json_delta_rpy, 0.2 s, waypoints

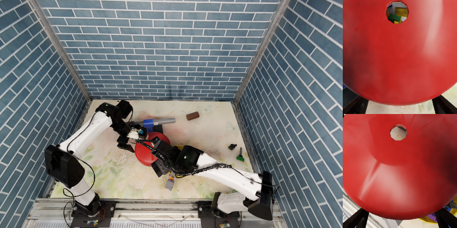R 169 -36 205, 38 31 -87, 64 -77 0, 91. L 265 107 192, -16 -43 -89, -95 31 1, 86. Camera -108 -59 899, 63 -1 -78, 0 -100 2

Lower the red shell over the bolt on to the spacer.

{"right": {"position": {"x": 2.1, "y": -28.5, "z": -7.0}, "rotation": {"roll": 0.2, "pitch": -0.8, "yaw": 0.0}, "grip": 0.98}, "left": {"position": {"x": -4.8, "y": -49.6, "z": 4.9}, "rotation": {"roll": -3.1, "pitch": 0.6, "yaw": -0.9}, "grip": 0.94}}
